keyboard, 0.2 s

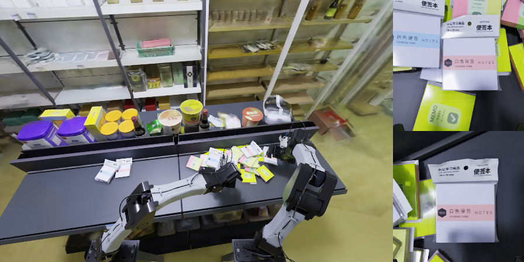R 434 760 465, -2 91 42, 96 13 -23, 92. L 124 749 349, 26 78 56, 95 -11 -29, 92. Camera 854, -1 76 65, 100 1 0

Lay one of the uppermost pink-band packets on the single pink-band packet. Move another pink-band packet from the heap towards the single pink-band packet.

L> d2 f1
